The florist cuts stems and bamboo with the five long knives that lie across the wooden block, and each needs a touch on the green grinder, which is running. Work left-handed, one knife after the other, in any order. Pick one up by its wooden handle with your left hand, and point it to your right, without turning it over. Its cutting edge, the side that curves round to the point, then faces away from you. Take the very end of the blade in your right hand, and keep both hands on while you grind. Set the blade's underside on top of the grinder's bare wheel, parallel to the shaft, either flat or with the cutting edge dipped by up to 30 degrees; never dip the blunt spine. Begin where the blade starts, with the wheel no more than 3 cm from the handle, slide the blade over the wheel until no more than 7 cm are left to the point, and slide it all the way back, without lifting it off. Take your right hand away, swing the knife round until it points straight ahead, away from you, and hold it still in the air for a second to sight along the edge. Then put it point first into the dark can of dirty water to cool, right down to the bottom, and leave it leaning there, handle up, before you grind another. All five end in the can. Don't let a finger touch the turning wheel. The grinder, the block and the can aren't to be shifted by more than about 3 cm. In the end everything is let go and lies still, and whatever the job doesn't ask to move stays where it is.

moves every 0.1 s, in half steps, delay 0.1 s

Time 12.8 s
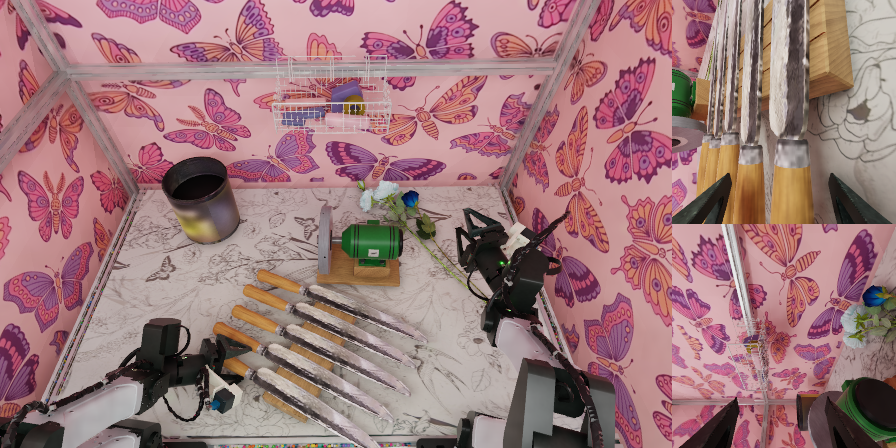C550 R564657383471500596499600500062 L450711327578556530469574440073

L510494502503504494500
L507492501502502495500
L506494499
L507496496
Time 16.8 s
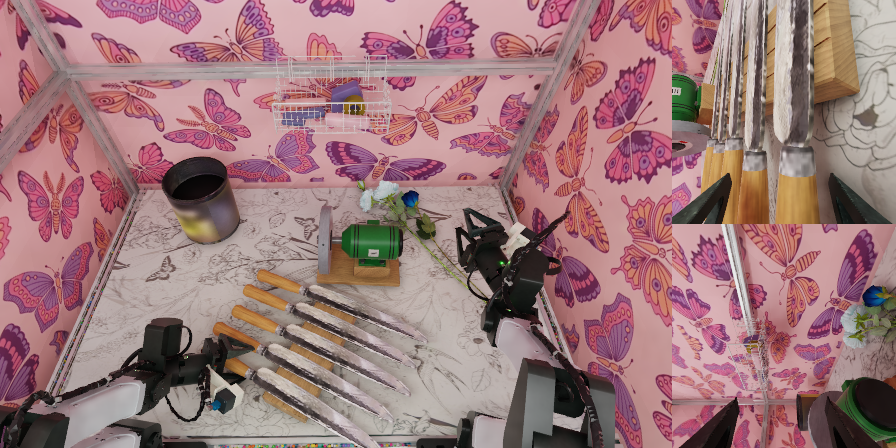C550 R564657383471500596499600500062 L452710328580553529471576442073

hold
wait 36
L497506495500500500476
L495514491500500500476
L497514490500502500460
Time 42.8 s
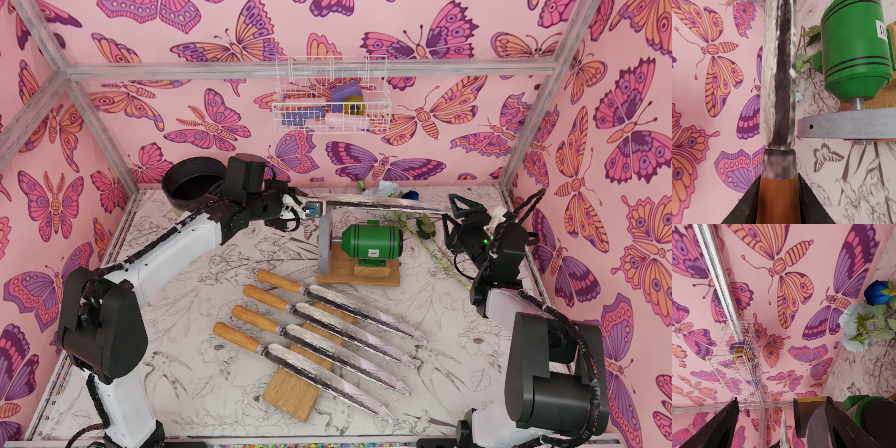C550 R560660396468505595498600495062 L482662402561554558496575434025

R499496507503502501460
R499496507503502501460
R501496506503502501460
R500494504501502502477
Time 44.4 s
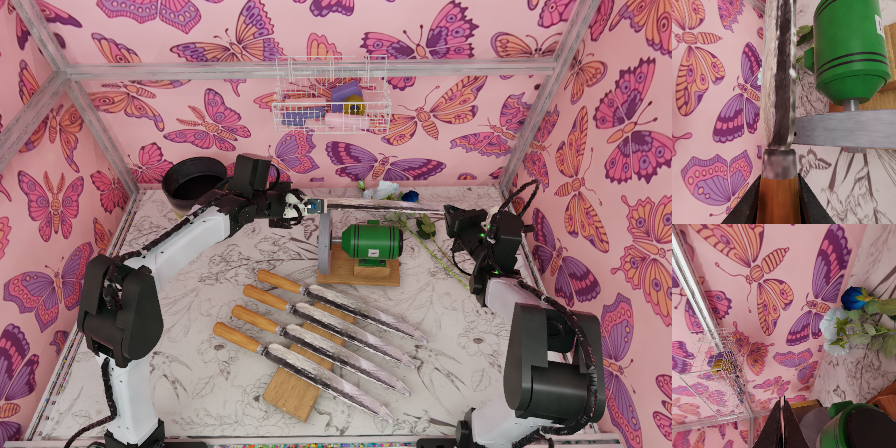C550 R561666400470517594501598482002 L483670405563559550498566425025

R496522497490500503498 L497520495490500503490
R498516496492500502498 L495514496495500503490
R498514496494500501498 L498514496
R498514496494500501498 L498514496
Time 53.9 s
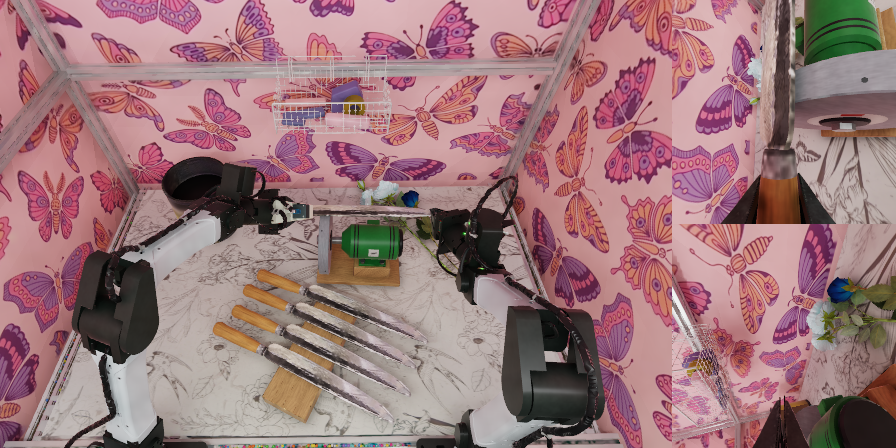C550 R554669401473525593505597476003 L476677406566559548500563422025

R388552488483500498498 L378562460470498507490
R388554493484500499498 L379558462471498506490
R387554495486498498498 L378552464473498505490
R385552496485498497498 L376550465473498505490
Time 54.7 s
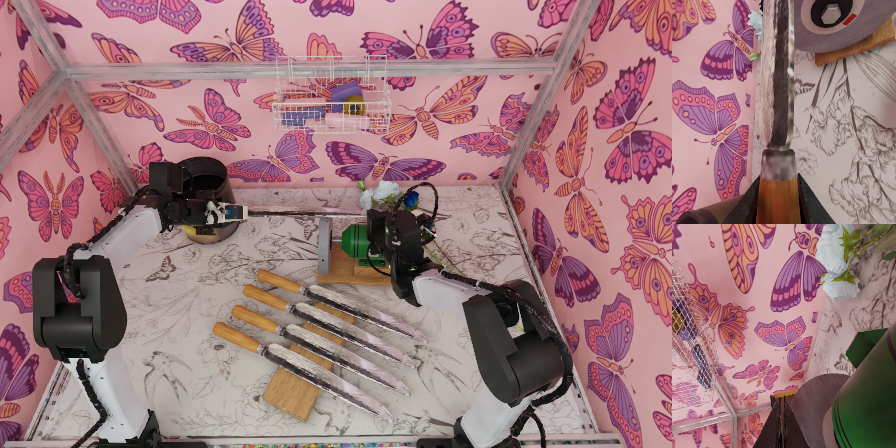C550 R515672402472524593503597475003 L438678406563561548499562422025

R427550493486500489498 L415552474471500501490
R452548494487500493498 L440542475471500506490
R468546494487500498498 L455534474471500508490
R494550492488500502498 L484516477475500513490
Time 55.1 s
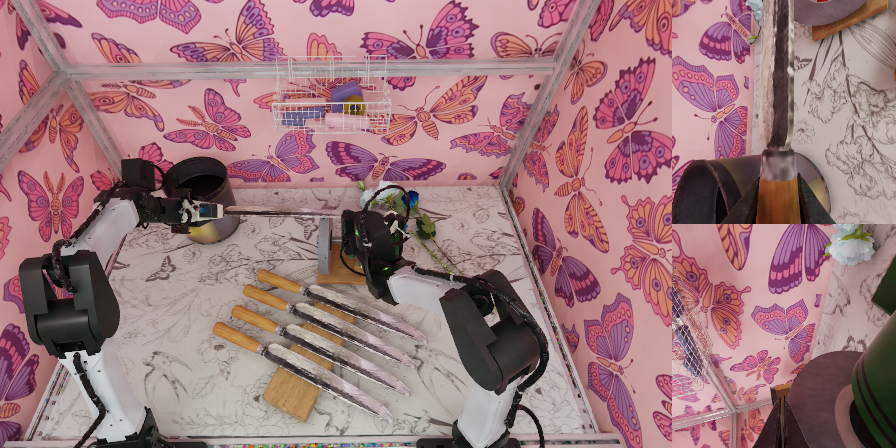C550 R503673402471524593501597475002 L425678407562563547498561420025

R513554491486500503498 L506504481478500514490
R549552490488498502498 L544510484480498510490
R579548486490498498498 L571516490483498507490
R609548484488498495498 L601530486482498500490
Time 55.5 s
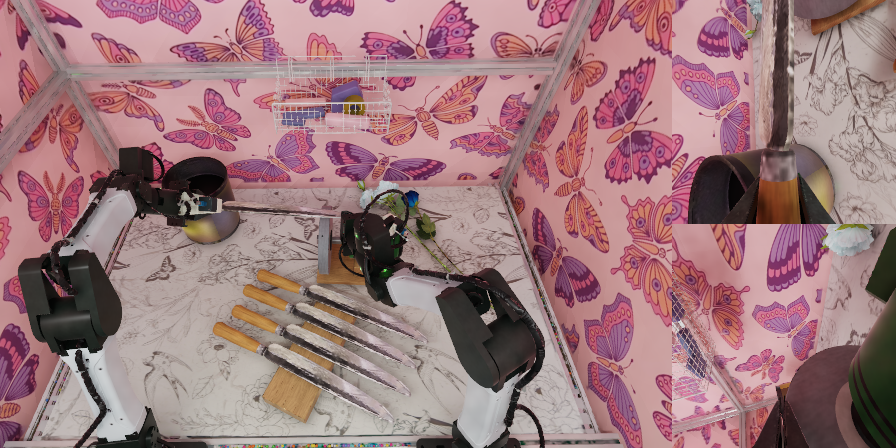C550 R502673402470523593495597475002 L425674408558567546494560420025

R624550478486498489498 L618536479481496498490
R628550477485496488498 L621540473482496496490
R626550478483496489498 L618538468481496494490
R622552475481496490498 L616540462478494496490
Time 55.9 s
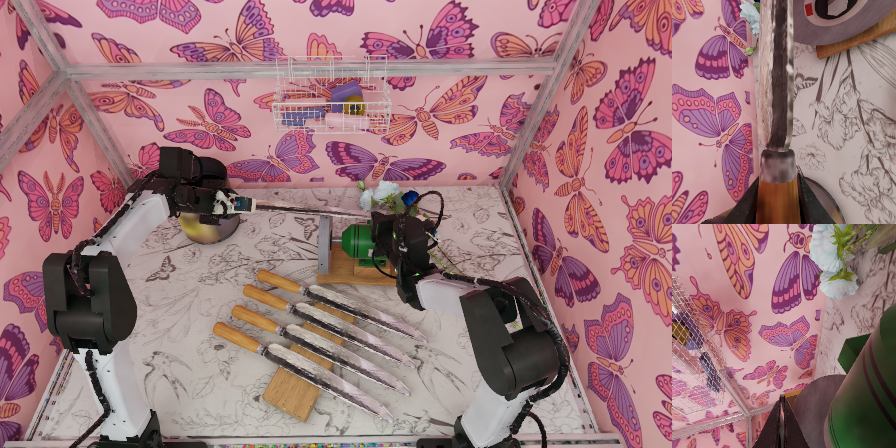C550 R522674402470521593493597476002 L445676410557567547492561421025

R622554475481496490498 L615544461476496497490
R623556472480498492498 L616544462478496496490
R625556471480498492498 L619544465479498495490
R620554471480498492498 L614546468478500493490
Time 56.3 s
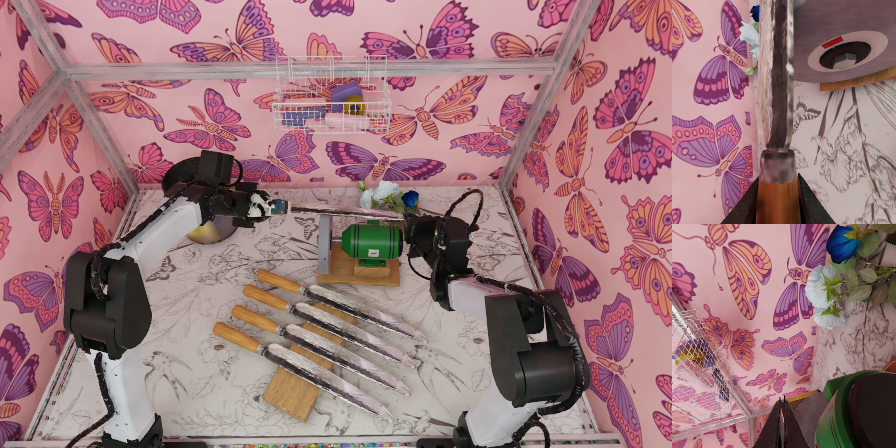C550 R541674401469521593493597475002 L463676408556568548492562422025

R614552472480500492498 L610546472478500493490
R590552474479502495498 L585546474479502495490
R566552475479502495498 L560546473478500496490
R540536482486502494498 L535532477481502494490
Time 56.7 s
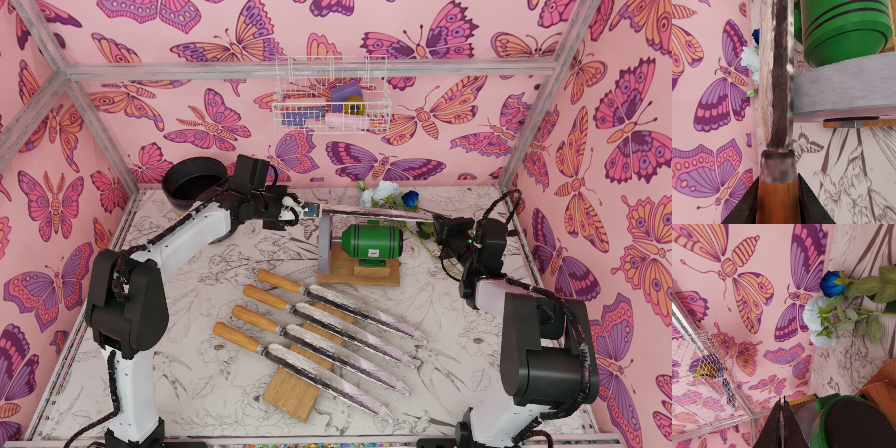C550 R556674400468522592494597475002 L479677407556567549493563423025

R525522487492502493498 L525518483485502492490
R515480490501502493498 L517480485494504488490
R510440488511502490498 L515444485502504486490
R507412483520502487498 L512420480511504483490
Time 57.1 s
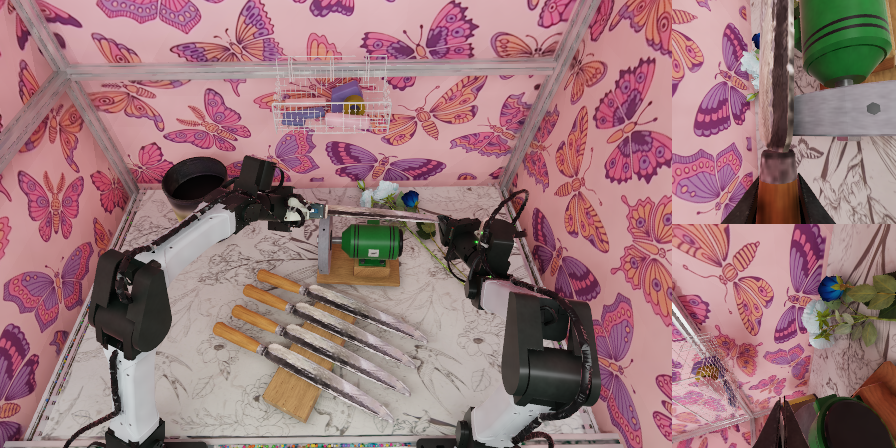C550 R559674400468522592494597475002 L481677407556566549493563423025

R501388479529502487498 L507398474522504482490
R501398479535502489498 L503402467527502483490
R500424478536500491498 L502422461527502486490
R502458486526500493498 L504450469517504489490
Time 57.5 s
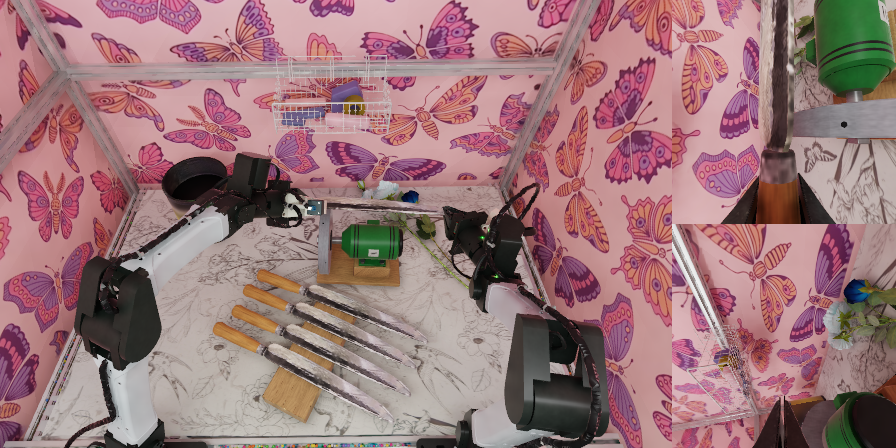C550 R559662397469513594498599486002 L482667405559558555495571430025

R503482489515502494498 L508472476506504490490
R505486493509504495498 L509478482502506490490
R505486493509502495498 L509478482500506491490
R505488493507502496498 L508480480500506491490
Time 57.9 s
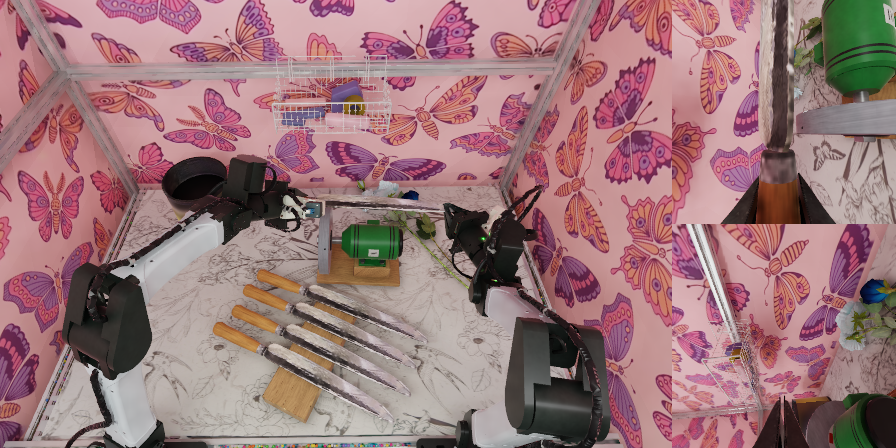C550 R559660396469508595499600491002 L481665404559555559496575434025

R503488494507502496498 L508480480498506492490
R503490494507502496498 L508480480498506492490
R504488495505502497498 L509480482498506492490
R505492497 L508484485496504493490
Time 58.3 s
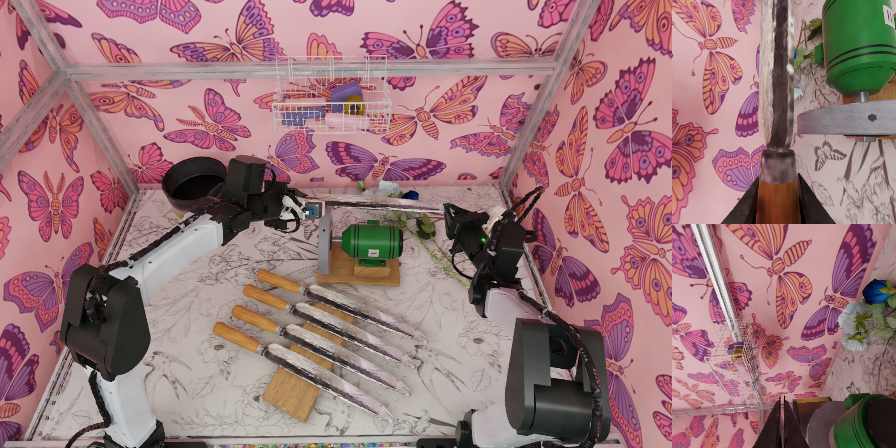C550 R558659396469506595499600493002 L481664404560554559496576435025

R504496500 L510490488496504493490
R505504502 L509496491495504494490
R505508502 L507502492495504496490
R504508503 L508502494495502496490
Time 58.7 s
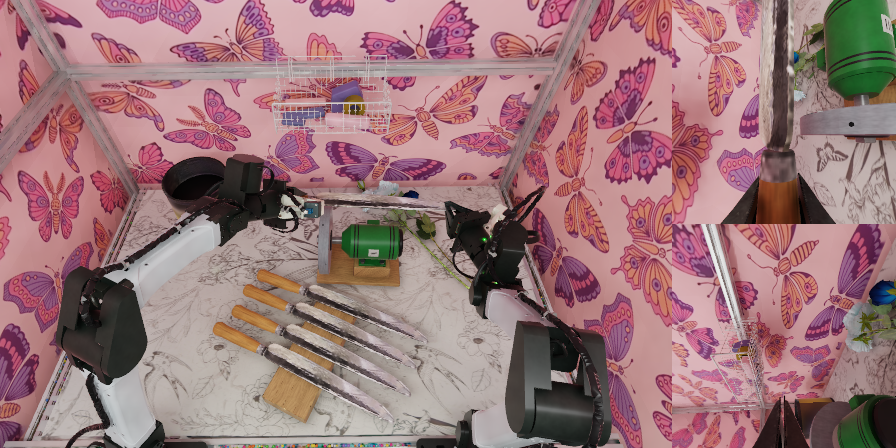C550 R559658395469504595499600495002 L481662403561553559496577436025

R503508501 L506502495495502496490
R501506502 L504502495
R501508502 L503502496
R498506501
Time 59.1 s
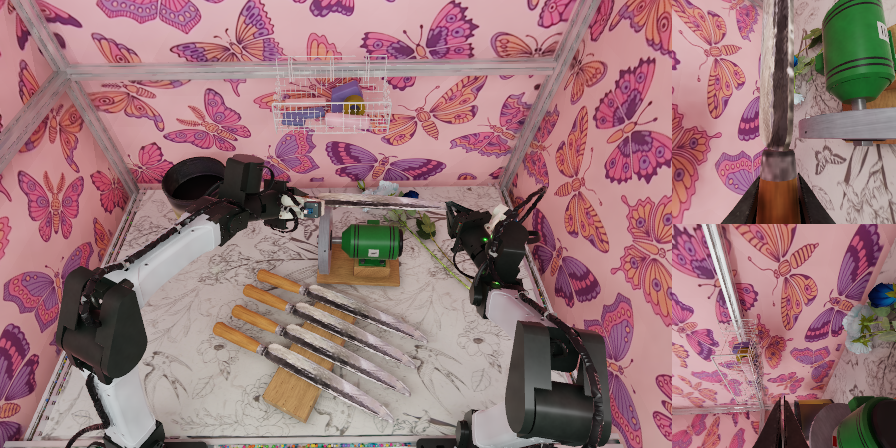C550 R559658395470504595500600496002 L482662402562552558497576435025

R498506501
R497506499
R497506499
R497506499
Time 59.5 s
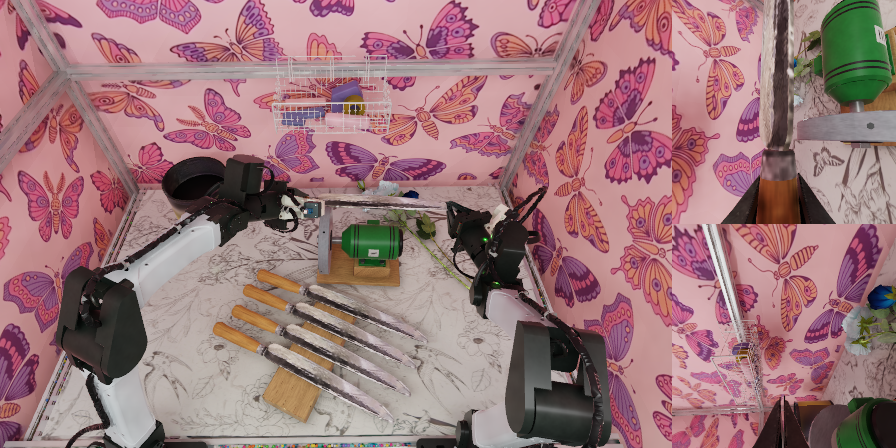C550 R559658396471504595500600495002 L482662402563552557497575434025

R497504499
R497504499
R497504499
R497504499
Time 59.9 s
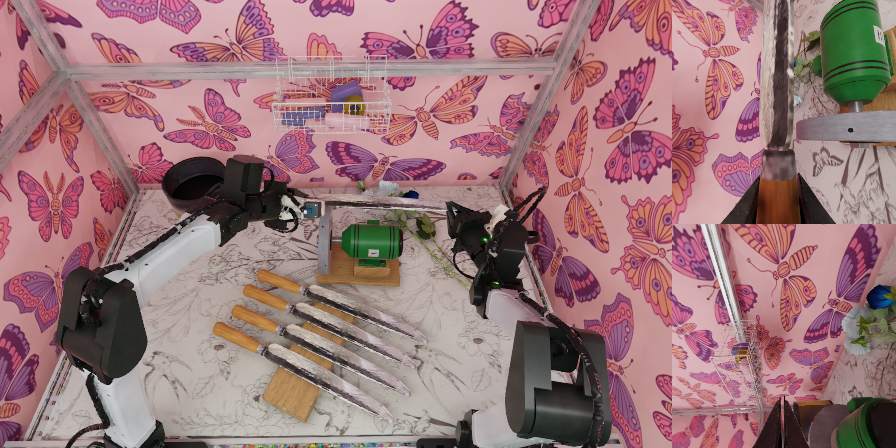C550 R559658396471505595500600495002 L482662402563553557497575434025

R497504499
R497504499
R497504499
R497502499
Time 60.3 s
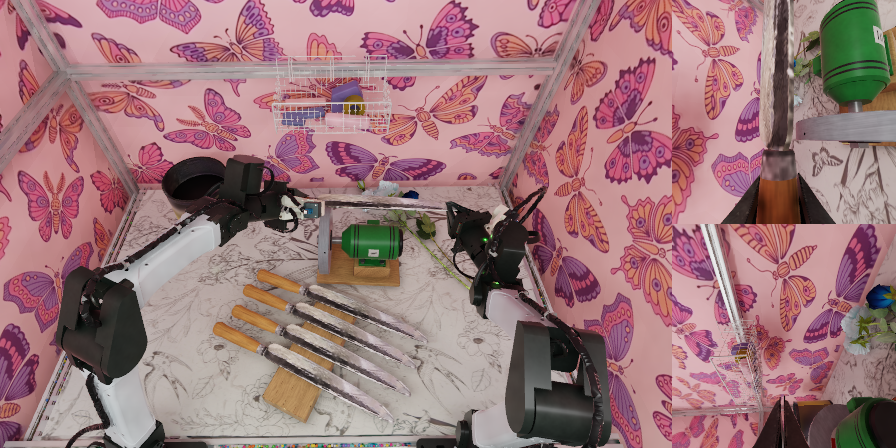C550 R559658396471505595500600495002 L482662402563553557497575434025

hold
hold
hold
hold
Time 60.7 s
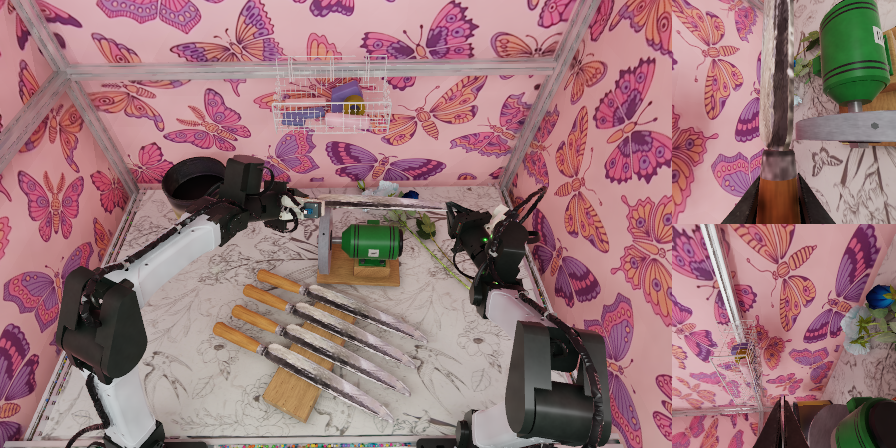C550 R559658396471505595500600495002 L482662402563553557497575434025

hold
hold
hold
hold
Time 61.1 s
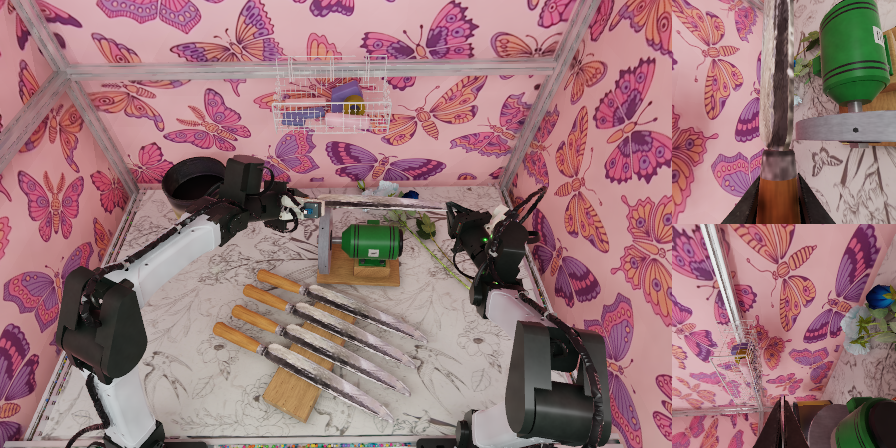C550 R559658396471505595500600495002 L482662402563553557497575434025

hold
hold
hold
hold
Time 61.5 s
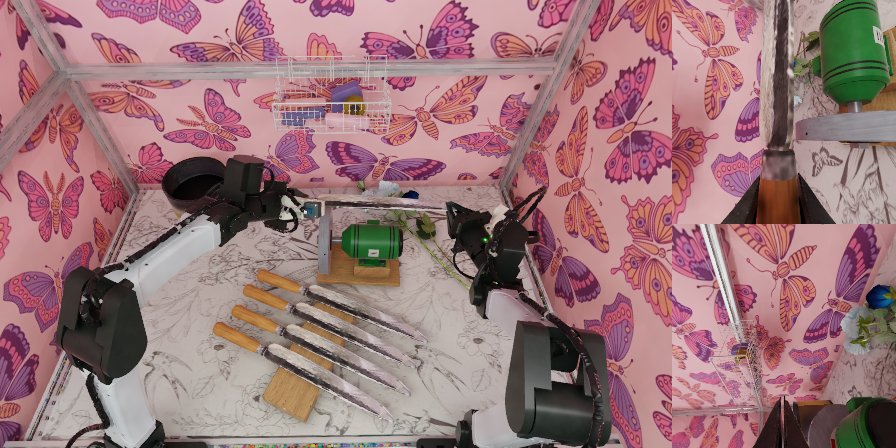C550 R559658396471505595500600495002 L482662402563553557497575434025

hold
hold
hold
hold
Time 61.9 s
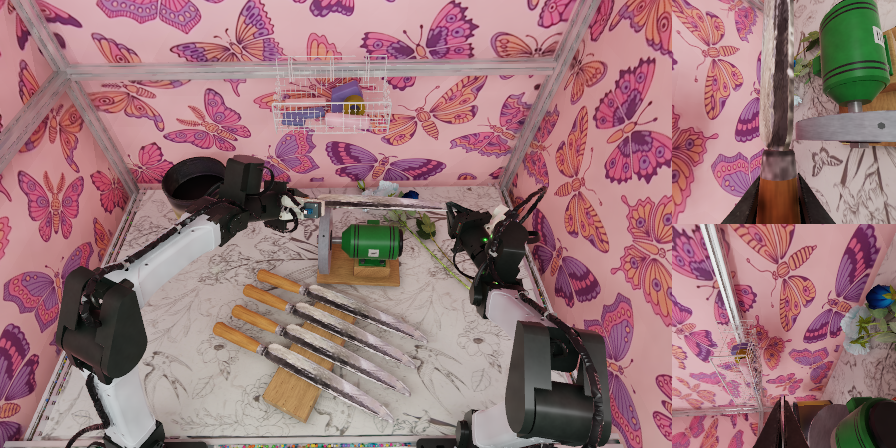C550 R559658396471505595500600495002 L482662402563553557497575434025

hold
hold
hold
hold
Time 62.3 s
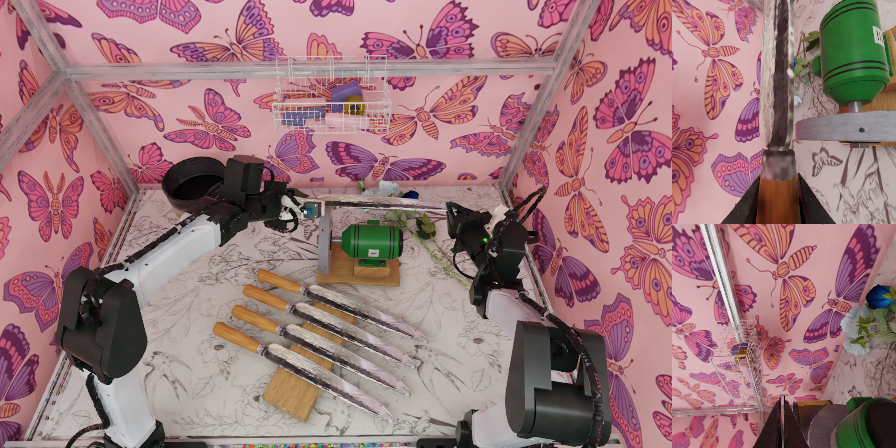C550 R559658396471505595500600495002 L482662402563553557497575434025

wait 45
R500500500500500500540
R500500500500500500540
R501500497502500499540
R503498494502500499522
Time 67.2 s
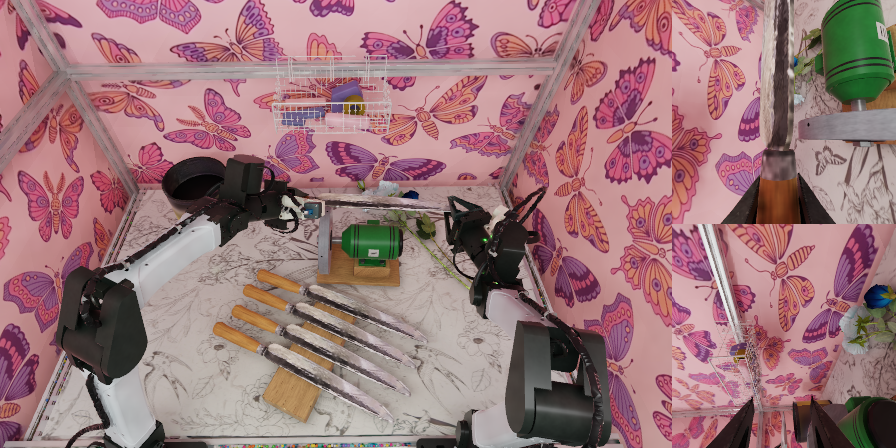C550 R559659395471506595500600494044 L482662402562552558496576435025

R508496469502500499514 L501502497
R517492446 L501502497
R525480426 L490494498496496500490
R525468422506498499500 L478486498498494501490
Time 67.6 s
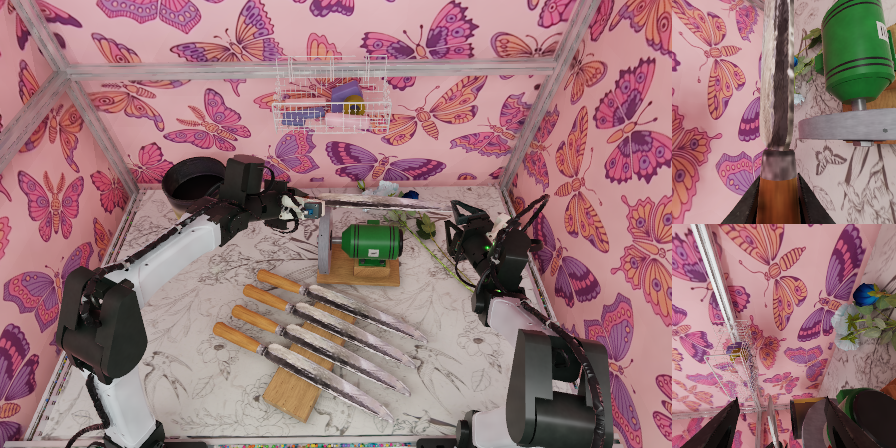C550 R561661390472508596500600492061 L482662402562552558496576436025

R513474446506496499500 L453476500501482506490
R503490471504492498500 L431468502504470512490
R495506498502492499500 L399468501507452519490
R494514510 L375480502506438524490
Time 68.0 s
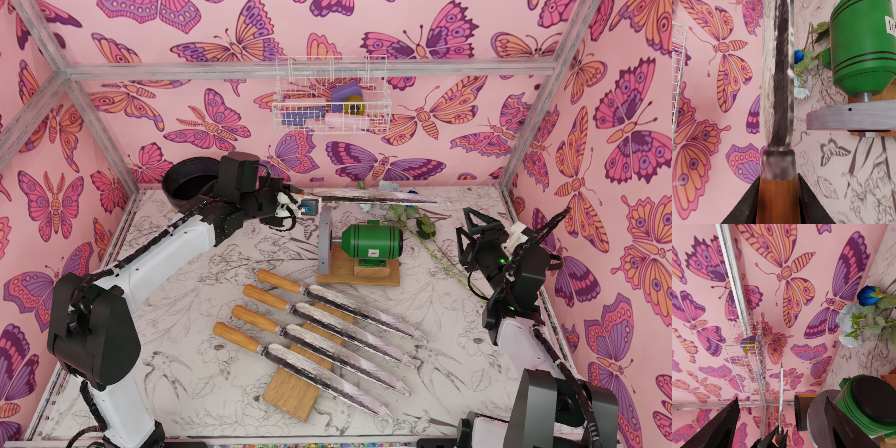C550 R564656382471504596500600496061 L478657402558551564498579438025

R495512512 L358494495504428525490
R496502509 L349502491501422524490
R497490504505500497500 L342504478500418522490
R497488504505500497500 L339500468502414521490
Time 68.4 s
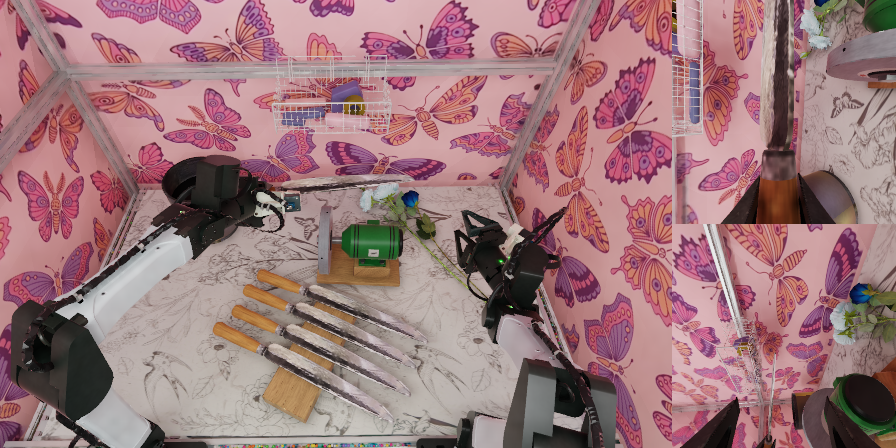C550 R564659384470506595499600493061 L461652399531552580507583444025

R497488504505498497500 L337496454506412520490
R496488502505498497500 L335492443509412518490
R496488502505498497500 L335492430510412515490
R499490503 L337490420512410514490
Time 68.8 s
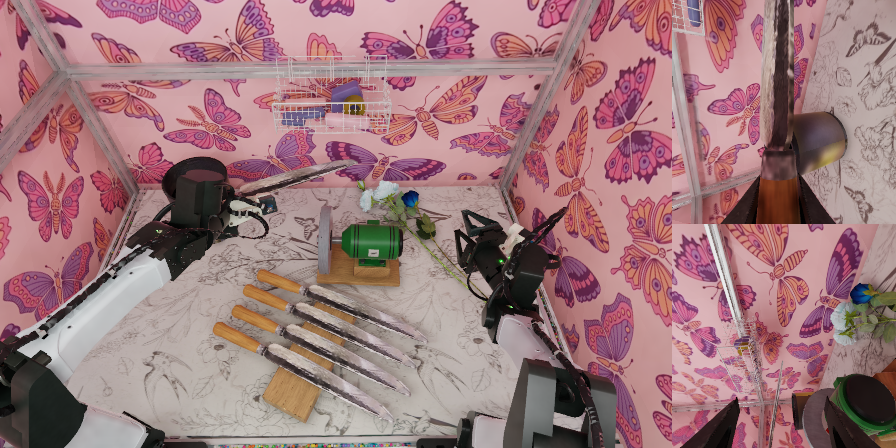C550 R564659384470506595499600494061 L440649391496550587518586452025

R499492503 L338490406516410514490
R499494503 L339492394517408516490
R499496503 L346494382520408517490
R498496501 L349492373522410516490
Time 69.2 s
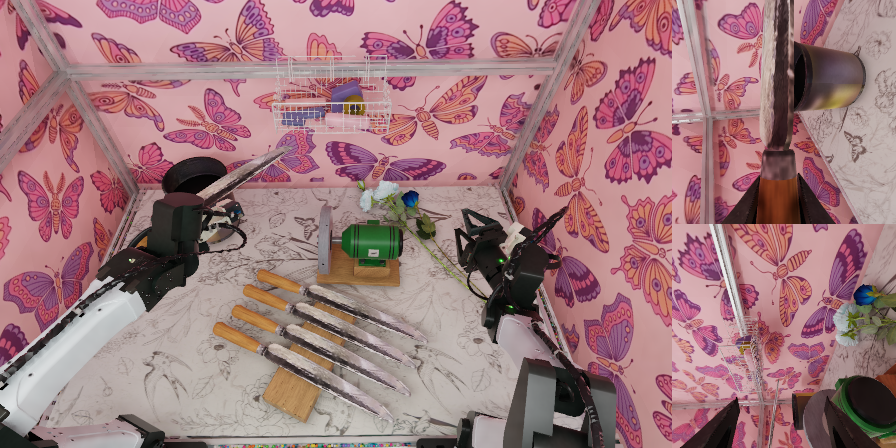C550 R564658384470505595500600495061 L419646377464542583529590468025

R498496501 L368494379523418518490
R498496501 L383496387521426518490
R500496500 L409500412515438519490
R501496502 L430504430509448518490
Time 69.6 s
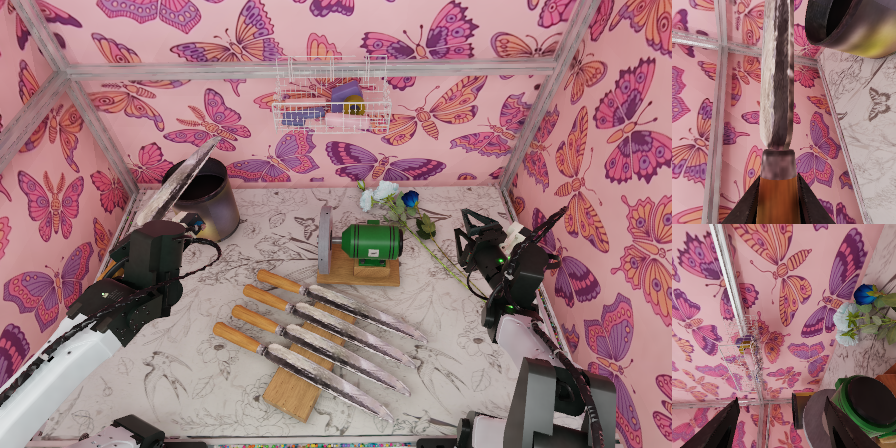C550 R564658384470505595500600495061 L403644361439531573535593490025

L452506455502462517490
L464508469498470517490
L473510478493476517490
L475510482493478517490
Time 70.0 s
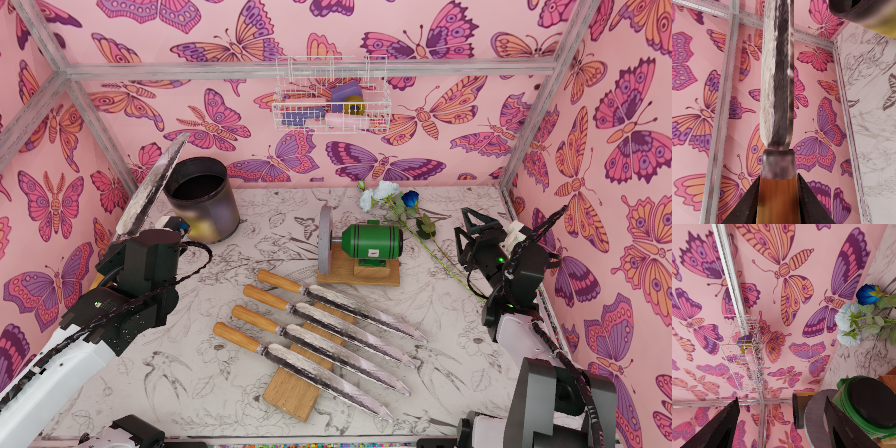C550 R564658384470504595501600496061 L398643356432527568535593498025

L476510483491480518490
L476510483491480518490
L478508484491480518490
L483504489494484514490
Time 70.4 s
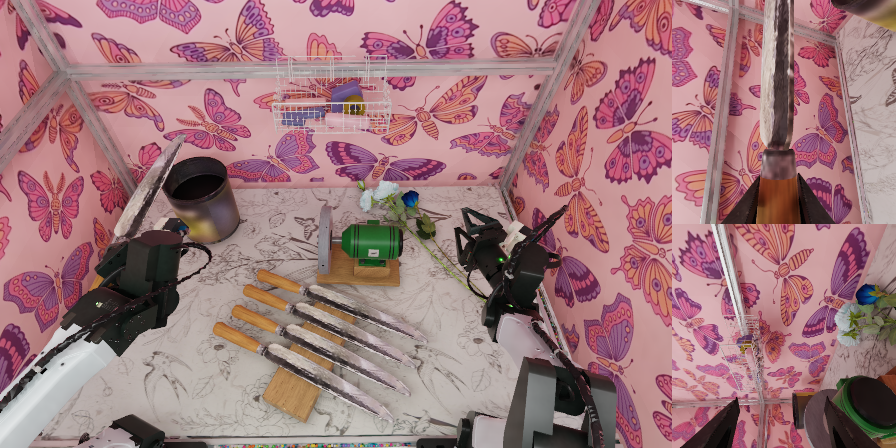C550 R564658384470504595501600496061 L398643355430527566534594499025

L486500489498488513490
L488494490500490509490
L492492493503494505490
L495490496
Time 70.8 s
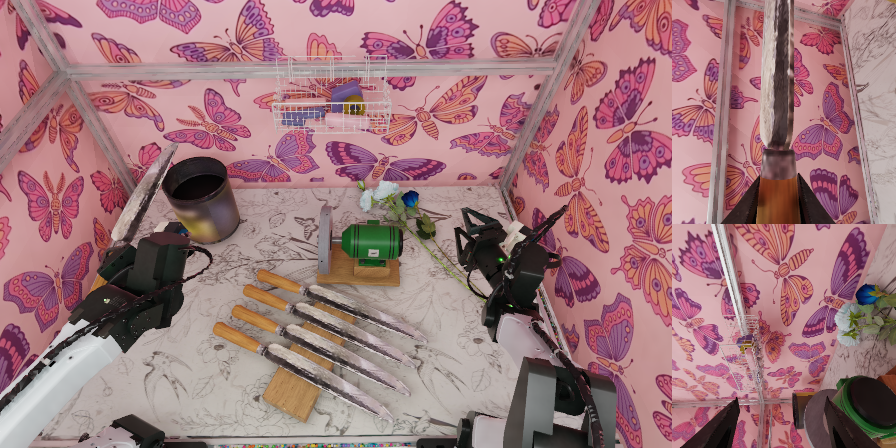C550 R564658384470504595501600496061 L396645354425525561529596497025

L497494499
L501496502
L501496502
L503496501
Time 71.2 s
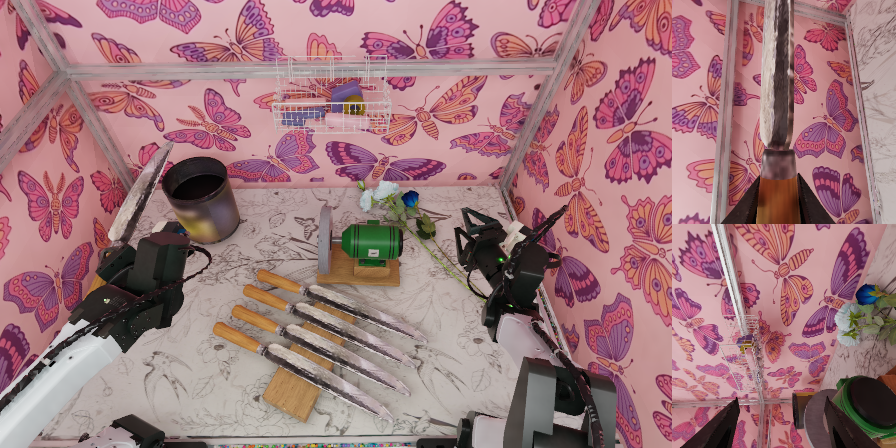C550 R564658384470504595501600496061 L395644354423523560528596498025

hold
hold
hold
hold
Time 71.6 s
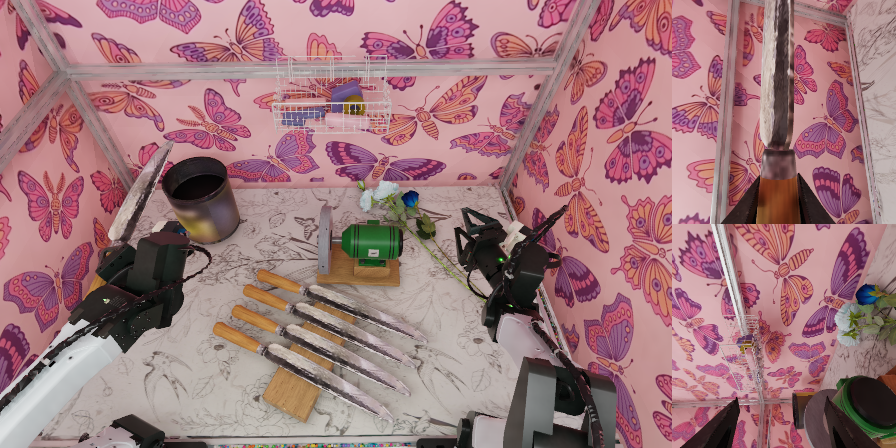C550 R564658384470504595501600496061 L395644354424523560528596498025

hold
hold
hold
hold
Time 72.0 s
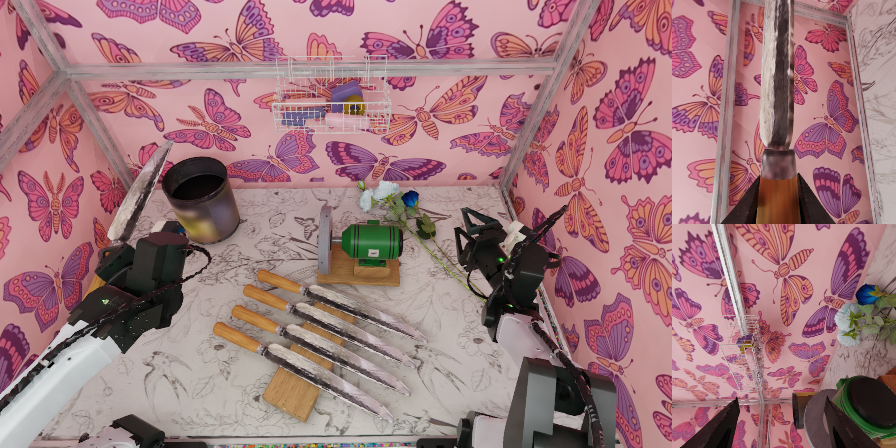C550 R564658384470504595501600496061 L395644354424523560528596498025

hold
hold
hold
hold
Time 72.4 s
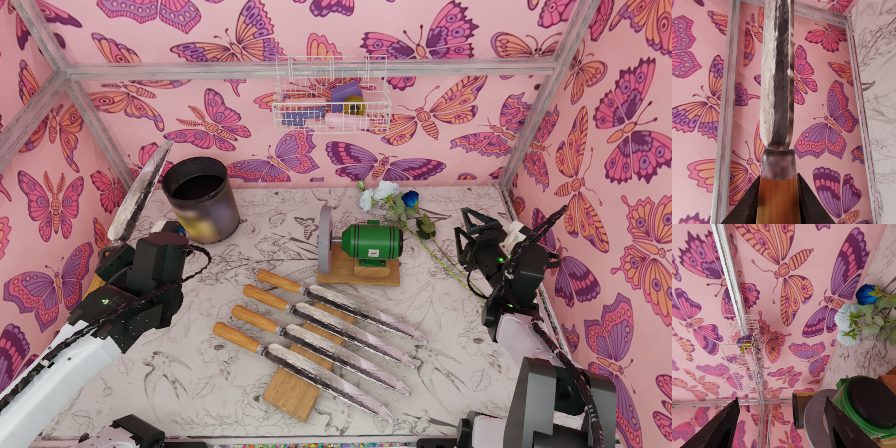C550 R564658384470504595501600496061 L395644354424523560528596498025

hold
hold
hold
hold
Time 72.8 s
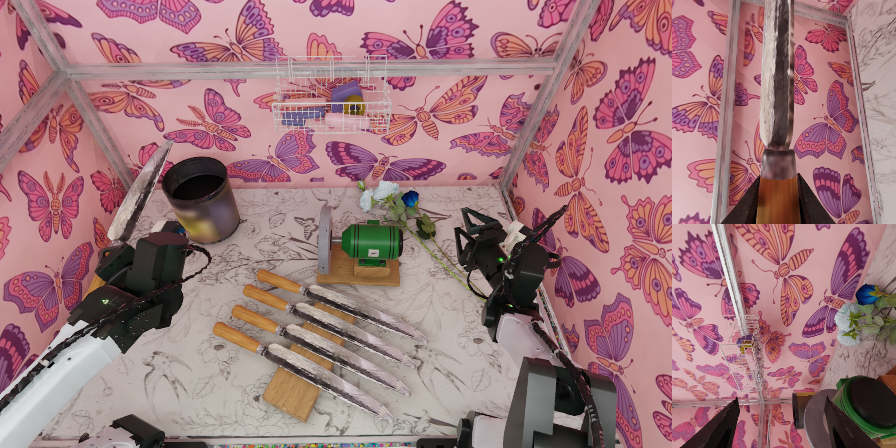C550 R564658384470504595501600496061 L395644354424523560528596498025

hold
hold
hold
hold
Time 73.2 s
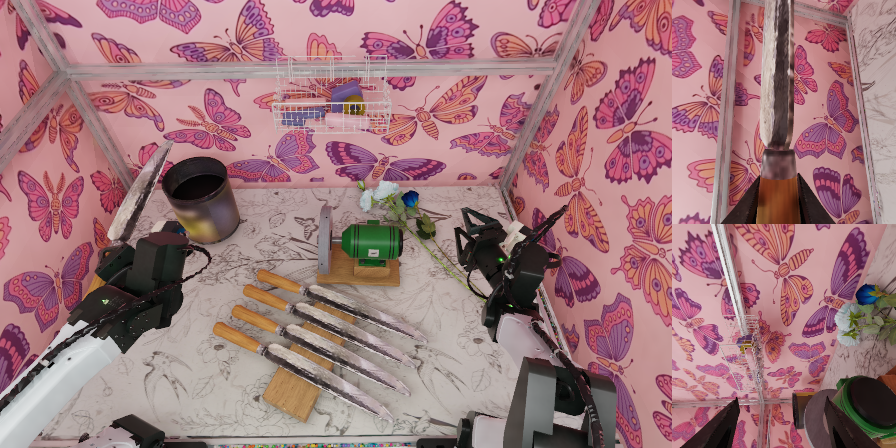C550 R564658384470504595501600496061 L395644354424523560528596498025

hold
hold
hold
hold
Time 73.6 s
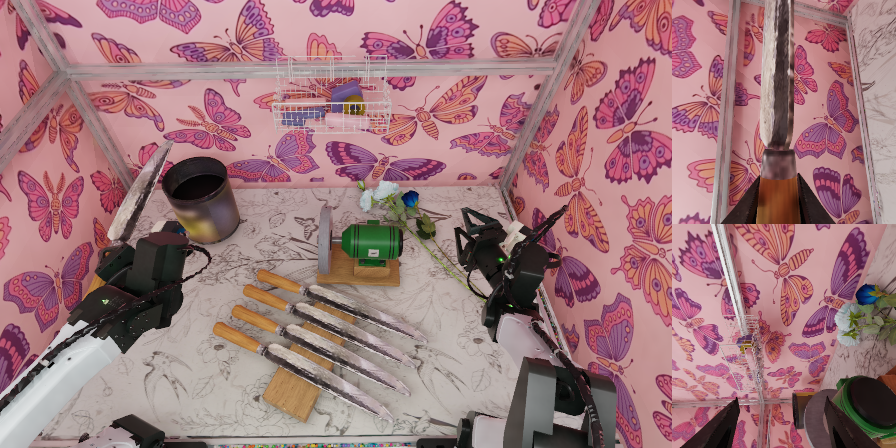C550 R564658384470504595501600496061 L395644354424523560528596498025

hold
hold
hold
hold
